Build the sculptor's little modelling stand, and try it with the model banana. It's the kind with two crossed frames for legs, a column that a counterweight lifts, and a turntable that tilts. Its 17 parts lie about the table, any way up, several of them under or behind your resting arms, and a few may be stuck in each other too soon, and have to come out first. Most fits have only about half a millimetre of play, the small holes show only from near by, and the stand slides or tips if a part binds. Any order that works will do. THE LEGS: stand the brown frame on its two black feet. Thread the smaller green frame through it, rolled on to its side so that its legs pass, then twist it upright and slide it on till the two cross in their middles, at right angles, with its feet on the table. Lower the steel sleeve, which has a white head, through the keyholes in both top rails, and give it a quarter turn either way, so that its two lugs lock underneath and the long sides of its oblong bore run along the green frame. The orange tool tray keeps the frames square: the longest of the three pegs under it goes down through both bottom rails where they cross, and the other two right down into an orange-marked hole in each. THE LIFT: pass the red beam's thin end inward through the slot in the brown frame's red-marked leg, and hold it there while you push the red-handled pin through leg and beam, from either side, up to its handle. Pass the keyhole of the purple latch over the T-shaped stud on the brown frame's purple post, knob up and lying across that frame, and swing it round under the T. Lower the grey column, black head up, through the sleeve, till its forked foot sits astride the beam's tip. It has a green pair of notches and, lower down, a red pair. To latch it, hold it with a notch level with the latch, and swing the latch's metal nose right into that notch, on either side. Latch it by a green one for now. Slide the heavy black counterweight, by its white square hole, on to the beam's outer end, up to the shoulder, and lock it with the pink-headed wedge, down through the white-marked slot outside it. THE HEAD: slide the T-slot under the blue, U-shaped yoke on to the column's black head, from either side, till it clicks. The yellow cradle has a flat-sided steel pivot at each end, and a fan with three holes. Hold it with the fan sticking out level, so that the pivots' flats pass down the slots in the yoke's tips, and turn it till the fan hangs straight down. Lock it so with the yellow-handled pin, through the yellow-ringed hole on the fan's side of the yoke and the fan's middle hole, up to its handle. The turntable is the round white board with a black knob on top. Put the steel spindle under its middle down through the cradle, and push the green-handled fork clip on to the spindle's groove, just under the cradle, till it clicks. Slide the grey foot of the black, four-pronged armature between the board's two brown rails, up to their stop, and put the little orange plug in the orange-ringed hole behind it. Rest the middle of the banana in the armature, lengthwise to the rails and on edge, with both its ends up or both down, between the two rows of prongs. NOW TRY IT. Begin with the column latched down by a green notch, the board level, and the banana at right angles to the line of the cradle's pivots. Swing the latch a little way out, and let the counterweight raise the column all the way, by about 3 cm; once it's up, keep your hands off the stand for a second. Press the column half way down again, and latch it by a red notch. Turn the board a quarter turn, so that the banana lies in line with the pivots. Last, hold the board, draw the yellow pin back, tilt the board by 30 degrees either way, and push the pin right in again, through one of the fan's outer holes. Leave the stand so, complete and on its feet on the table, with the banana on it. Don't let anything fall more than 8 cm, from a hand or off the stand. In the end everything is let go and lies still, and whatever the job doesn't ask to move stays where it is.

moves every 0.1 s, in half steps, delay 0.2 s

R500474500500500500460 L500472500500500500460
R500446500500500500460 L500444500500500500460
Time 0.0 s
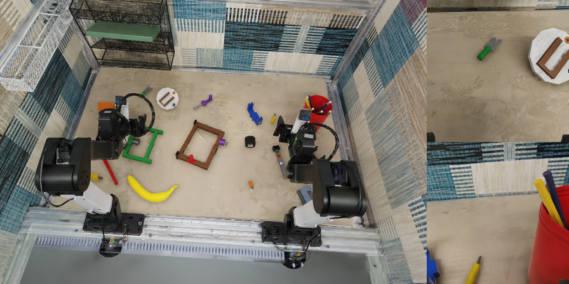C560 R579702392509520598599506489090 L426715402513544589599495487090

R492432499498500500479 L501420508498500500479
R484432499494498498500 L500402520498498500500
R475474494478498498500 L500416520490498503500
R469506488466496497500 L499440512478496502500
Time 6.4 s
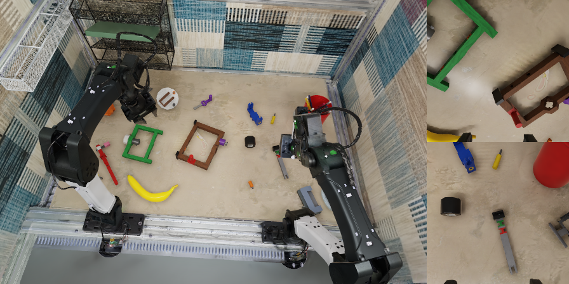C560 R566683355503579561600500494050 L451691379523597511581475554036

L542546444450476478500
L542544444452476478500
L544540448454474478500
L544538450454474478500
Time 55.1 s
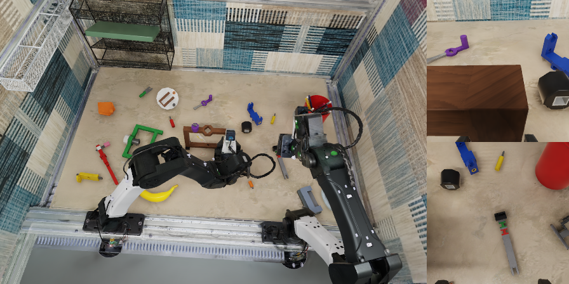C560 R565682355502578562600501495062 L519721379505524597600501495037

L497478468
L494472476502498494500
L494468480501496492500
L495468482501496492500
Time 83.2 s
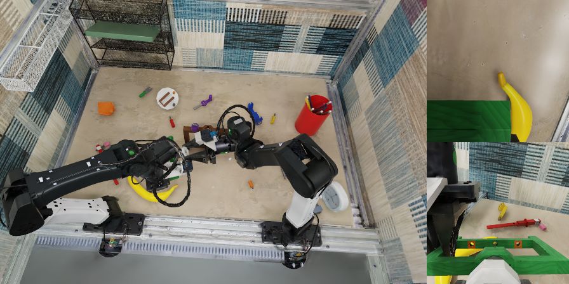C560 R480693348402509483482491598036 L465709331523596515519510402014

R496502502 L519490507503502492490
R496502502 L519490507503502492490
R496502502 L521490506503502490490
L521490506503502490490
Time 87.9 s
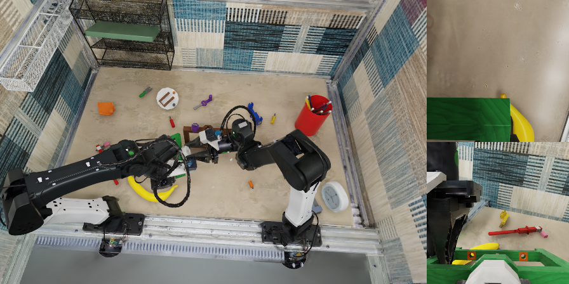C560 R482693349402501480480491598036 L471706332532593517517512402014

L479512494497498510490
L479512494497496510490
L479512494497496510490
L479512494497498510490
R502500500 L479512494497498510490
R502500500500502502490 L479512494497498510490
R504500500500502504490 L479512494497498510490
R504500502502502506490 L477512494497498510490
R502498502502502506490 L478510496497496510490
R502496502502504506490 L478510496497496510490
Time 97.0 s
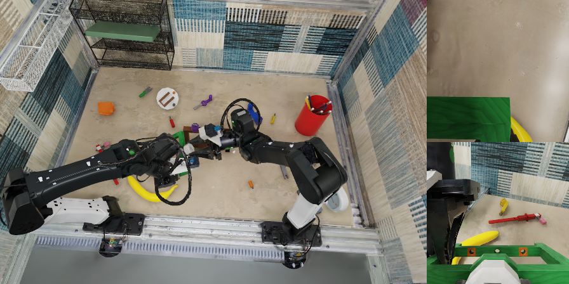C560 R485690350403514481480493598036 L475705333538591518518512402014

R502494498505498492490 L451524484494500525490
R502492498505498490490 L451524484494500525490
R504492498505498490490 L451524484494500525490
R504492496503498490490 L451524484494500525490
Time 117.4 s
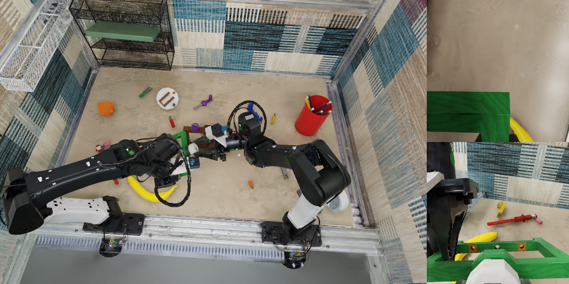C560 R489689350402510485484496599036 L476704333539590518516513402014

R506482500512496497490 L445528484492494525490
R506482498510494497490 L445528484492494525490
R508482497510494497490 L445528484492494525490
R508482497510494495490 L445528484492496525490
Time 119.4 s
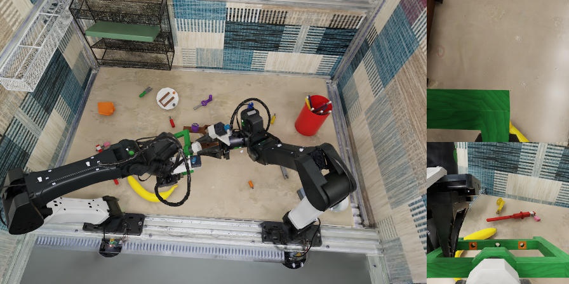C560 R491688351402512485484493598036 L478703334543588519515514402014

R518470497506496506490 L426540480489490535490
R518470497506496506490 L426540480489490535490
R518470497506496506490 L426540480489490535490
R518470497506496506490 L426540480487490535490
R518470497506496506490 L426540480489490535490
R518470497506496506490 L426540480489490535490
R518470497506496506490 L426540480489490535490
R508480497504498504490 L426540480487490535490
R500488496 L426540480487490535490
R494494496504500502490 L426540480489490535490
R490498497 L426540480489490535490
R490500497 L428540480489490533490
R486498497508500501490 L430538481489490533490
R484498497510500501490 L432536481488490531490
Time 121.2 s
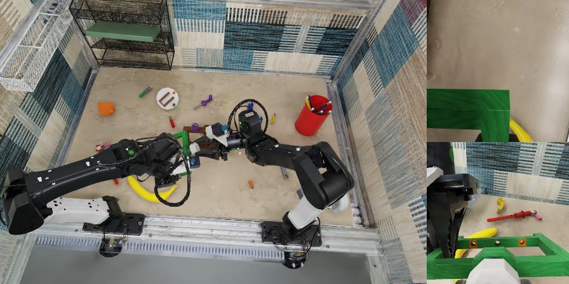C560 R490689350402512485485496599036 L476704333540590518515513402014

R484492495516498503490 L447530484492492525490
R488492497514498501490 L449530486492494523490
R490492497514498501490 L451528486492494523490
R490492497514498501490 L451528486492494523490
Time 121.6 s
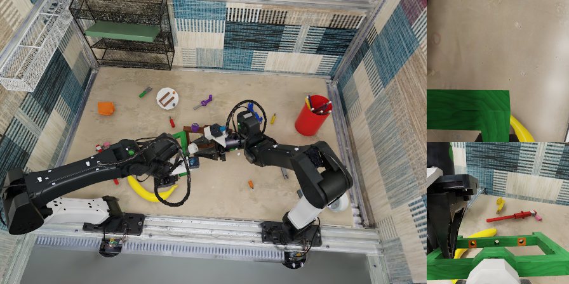C560 R488690350402512486485495599036 L475704333538591518516513402014

R490490497514498501490 L451528486492494523490
R490492497514498501490 L451528486492494523490
R490492497514498501490 L451528486492494523490
R490492497514498501490 L451528486492494523490
R490492497514498501490 L451528486492494523490
R490492497514498501490 L451528486492494523490
R490490497514498501490 L451528486492494523490
R490492497514498501490 L451528486492494523490
R490490497514498501490 L451528486492494523490
R492496497506498502490 L453528486492494523490
R494502496500498502490 L453528486492494523490
R494502496 L451528486492494523490
R494502496502498504490 L453528486492494521490
R494500496504498504490 L455528486492494521490
R494500496506498506490 L455528486492494521490
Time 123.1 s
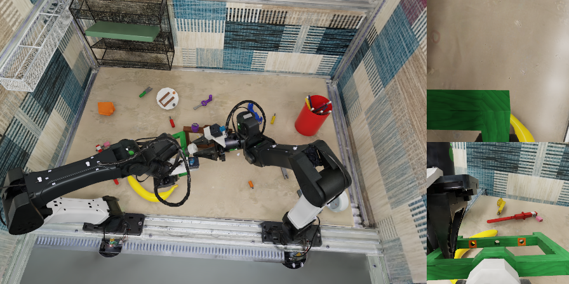C560 R488690350402511485484496599036 L475704333537591518516513402014

R494500496506498506490 L455526488492494521490
R494498496509498507490 L457526487494494521490
R496498496511498507490 L457526487493494519490
R496496496511498507490 L457524489493494519490
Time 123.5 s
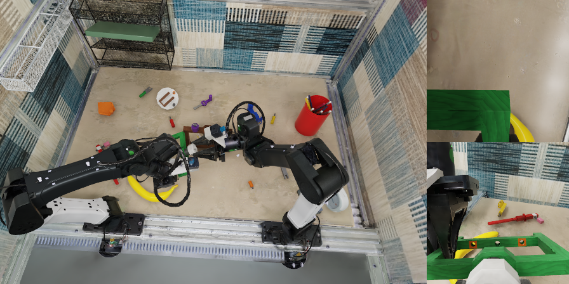C560 R488690350402509484484496599036 L474704333537591518516512402014

R496496496511498507490 L459524489493494519490
R498494498511498507490 L459524489493494519490
R498494498511498507490 L459524489493494519490
R498494498511498509490 L461524489493494519490
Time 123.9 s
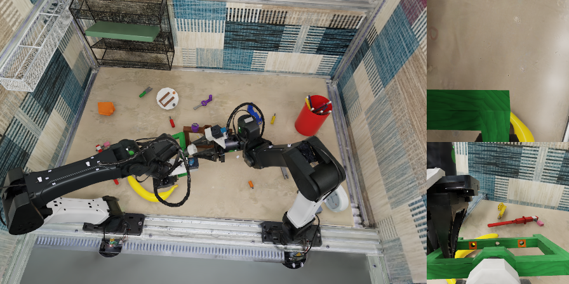C560 R488691350402507484484495599036 L474705333536592518516512402014

R498492498510498505490 L461524489493494519490
R500492498510498503490 L461522489493494517490
R500490498508498499490 L461522489493496517490
R500490498508496497490 L461522489493496517490
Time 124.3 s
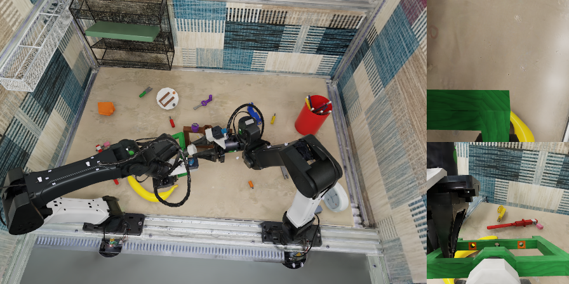C560 R488691350401505484483494598036 L474705333536592518516512402014

R502490498508496497490 L461522489493496517490
R502488498508496495490 L461522489493496517490
R504488498508496495490 L463522489493496517490
R504488498508496495490 L463522489493494517490
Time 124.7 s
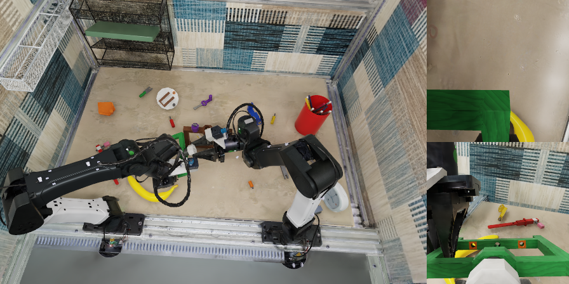C560 R487691350402506483483494598036 L474705333536592517516512402014

R504488498508496495490 L463522489493494517490
R506488498508496495490 L463520489493494517490
R506488498508496495490 L461522489493496517490
R506488498508496495490 L461522489493496517490
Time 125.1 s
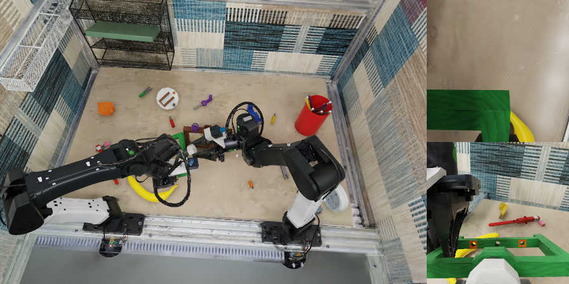C560 R487691350402508482482495598036 L474705333536592518516512402014

R508488497508494495490 L461522487493496519490
R508488495506494496490 L459522487493496519490
R508490495506494496490 L459524487493496519490
R507488493506494496490 L459524485493498519490
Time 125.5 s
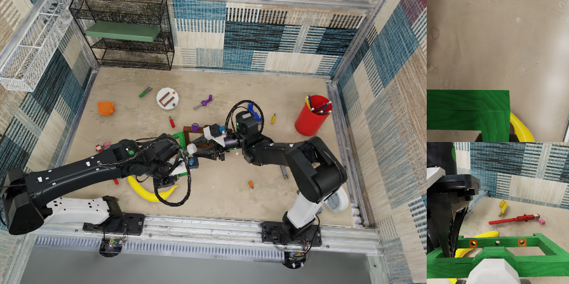C560 R488691350402510482481495598036 L474705333537591518517512402014

R507490493506494494490 L457524485494498521490
R507490493506494494490 L455524486494498521490
R507490491504494494490 L455524484492498521490
R509490491504492496490 L455526484492500523490
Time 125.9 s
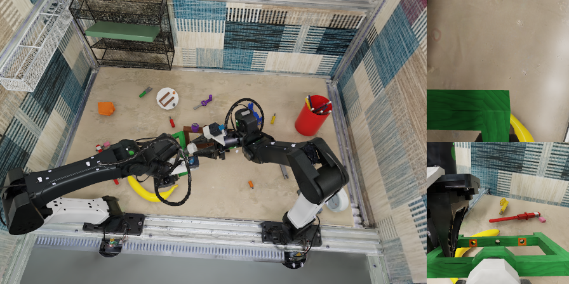C560 R488690351403512481481495598036 L475704333537591519518512402014

R509490491504492496490 L455526484492500523490
R509488491504492494490 L455526484494500523490
R509488491504494496490 L453526484494500523490
R511488489502494498490 L453526484494500523490
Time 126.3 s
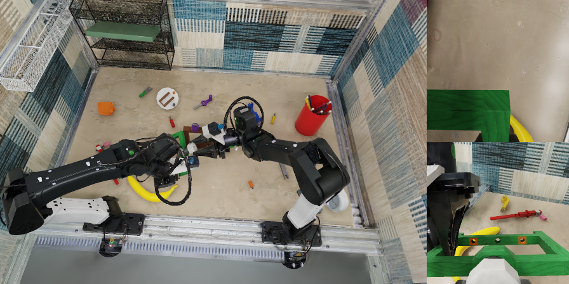C560 R488690351403515480479495598036 L475704333538591519519512403014

R511490489 L453526484494502523490
R511490489502496502490 L453526484494502523490
R511490489 L453526484494502523490
R511490489 L453526484494502523490
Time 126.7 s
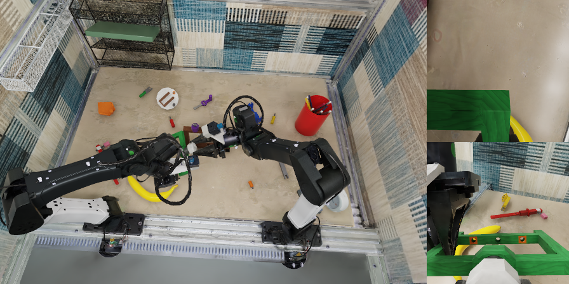C560 R488690351403516480479495598036 L475704333538591519519512403014

R511490489 L453526484494502523490
R511490489 L453526484494502523490
R509488489 L453526484494500523490
R509490489 L453526484494500523490
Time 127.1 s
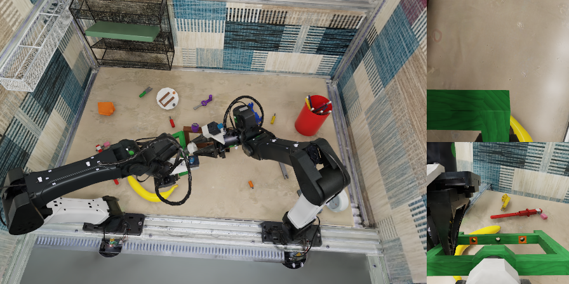C560 R488690351403516480479495598036 L475704333538591519519512403014

R511490491 L453526484494500523490
R511490489 L453526484494502523490
R511490489 L453526484494500523490
R509490489 L453526484494500523490
R511488489 L453526484494500523490
R509490489 L453526484494502523490
R511490489 L453526484494500523490
R511490489 L453526484494500523490
R511490489502498504490 L453526484494500523490
R511490489502498506490 L453526484494500523490
R511490491502498506490 L453526484494500523490
R509488491502498506490 L453526484494500523490
R509488493502498506490 L453526484494498523490
R509488493503498508490 L453526486494498523490
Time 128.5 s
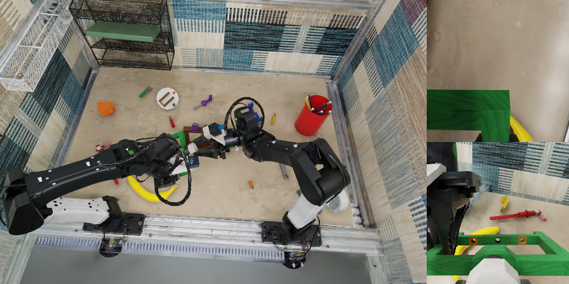C560 R488690351403514481480494598036 L475704333538591518518512402014

R509488493501498508490 L453526486494498523490
R508488495501498508490 L451526486494496523490
R508488495501498508490 L451526486494496523490
R508488497501498508490 L451526486494496523490
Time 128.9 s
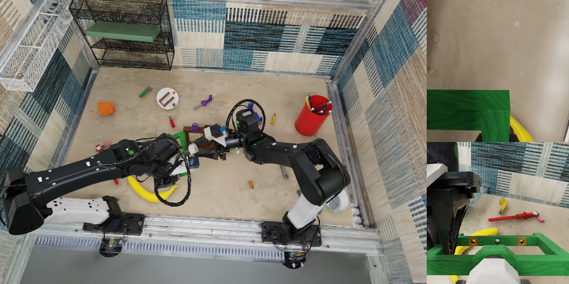C560 R489690350402512482481492598036 L475704333538591518517512402014

R508488497501498508490 L451526486492494523490
R506488498503498508490 L451526488492494523490
R506488500503498508490 L451526488492494523490
R506486500503498508490 L451526488494494523490
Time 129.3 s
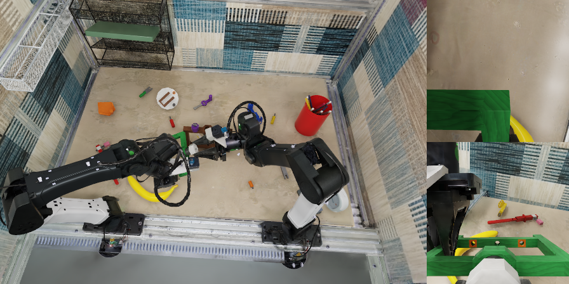C560 R489690350402509483482492598036 L475704333538591518516512402014

R506486500503498508490 L453526488494494523490
R508486499505500508490 L453526488494494523490
R508486499505500508490 L453526488494492523490
R508486501505500508490 L453526488494492523490
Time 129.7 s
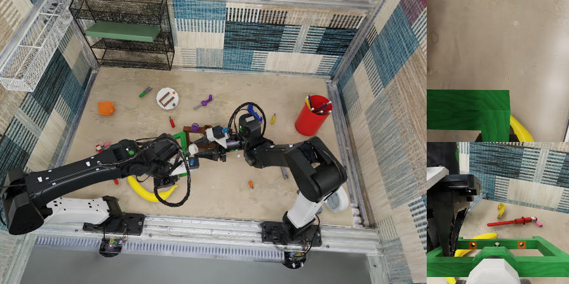C560 R489691350402507483483492598036 L475704333538591517516512402014

R506486502505500510490 L451526490494492523490
R506486504505500510490 L451526490494492523490
R506486504505502510490 L451524490494492521490
R506484504507502509490 L453524490494492521490
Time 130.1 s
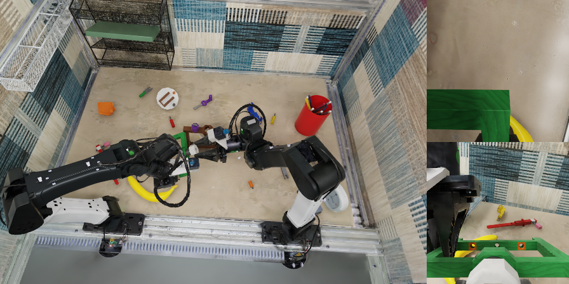C560 R489691350401504484484492598036 L475704333538591517515512402014

R506484504507502509490 L453524490494492521490
R506484506507502509490 L453524492494492521490
R506484506507504509490 L453524492494490521490
R506482506507504509490 L453524492494490521490
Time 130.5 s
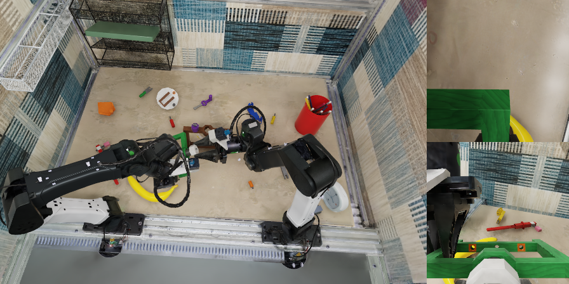C560 R489691349401502484484492598036 L475705332538591517515512402014

R506482506509504509490 L453524492494490521490
R506482506509504509490 L453524492494490521490
R506482506509506509490 L451524492494490521490
R506482506509506509490 L451524492494490521490
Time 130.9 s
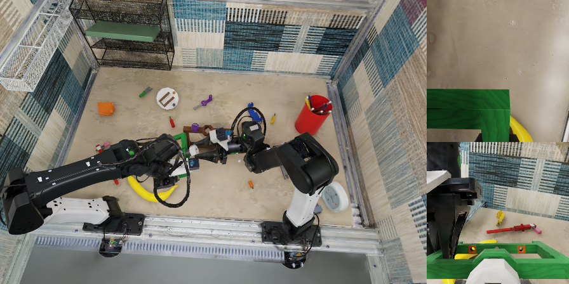C560 R489691349401499485485492599036 L475705332538591517514512402014

R507482507511506511490 L451524494494490521490
R505482508511506511490 L451524494494488523490
R505482508511506511490 L451524494494488523490
R507482507511506511490 L451524494494488523490
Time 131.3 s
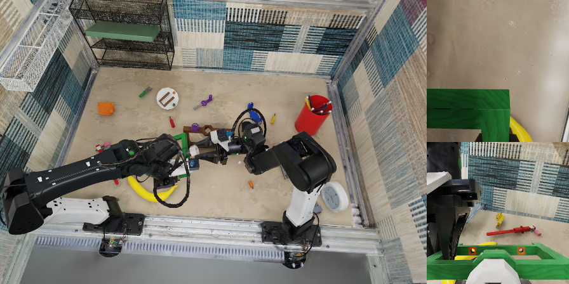C560 R490691349401497485485492599036 L475705332538591516514512402014

R507482507511506511490 L451524494494488521490
R507482507513508511490 L451524494494488521490
R507482507513508511490 L451524494494488521490
R507480507513508511490 L451524494494488523490
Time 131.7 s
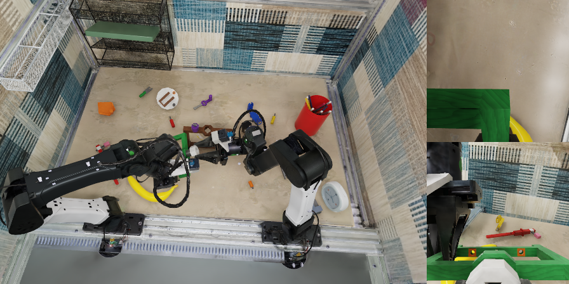C560 R490691349401495485486492599036 L475705332538591516513512402014

R505480508513508511490 L451524494494488523490
R507480507513508509490 L451524494494488523490
R507480507515506507490 L451524494494488521490
R507480507515506507490 L452524496494488521490
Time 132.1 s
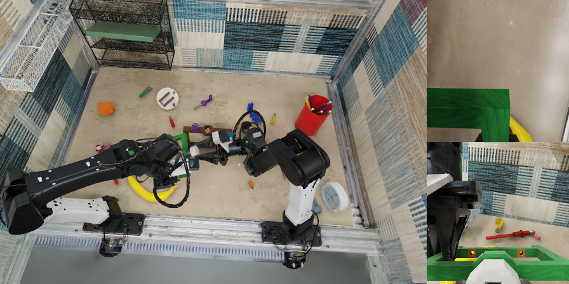C560 R490691349401493485486492599036 L475705332538591516513512402014

R507480507515506507490 L452524496494488523490
R505480508515506507490 L452524496494488523490
R505480508515506507490 L452524496496488522490
R507480507515506507490 L452524496496488522490
R507480507515506507490 L452524496494488523490
R505480508515506507490 L452524496494486523490
R505480508515506507490 L452524496496488522490
R505480508515506507490 L452524496496488522490
R507480507515506507490 L452524496494486523490
R505480508515506507490 L452524496494486523490
R505480508515506507490 L452524496494488523490
R505480508515506507490 L452524496496488522490
R507480507514506505490 L452524496496488522490
R507480507514506505490 L452524496494486523490
R507478507514506503490 L452524496494486523490
R507478507514504501490 L452524496496488522490
R507478507514504501490 L452524496494488523490
R507478507514504499490 L452524496494486523490
R505480508514502499490 L449524494494488523490
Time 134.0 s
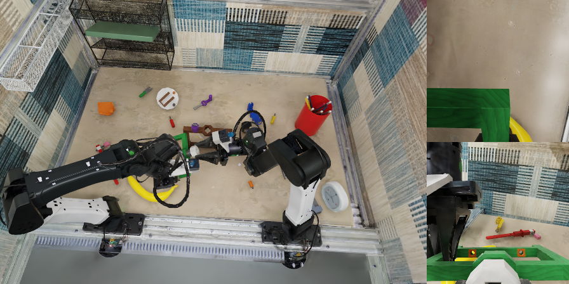C560 R490691349401494486486493599036 L475705332538591516513512402014

R507480507514502499490 L449524494494488523490
R505480508514502499490 L449526494494486523490
R507480507512502499490 L449526494494486523490
R505480508512500497490 L449526494494488523490
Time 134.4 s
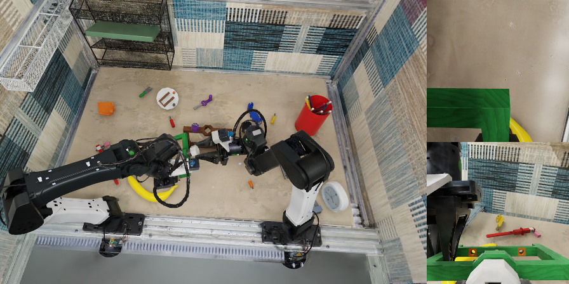C560 R490691349401496486486493599036 L475704332539591516513512402014

R501482508512502497490 L460520497495488518490
R494484506510500497490 L480510500499494508490
R485488493510496497490 L529488508505504488490
R483488487510494497490 L549480514508508477490
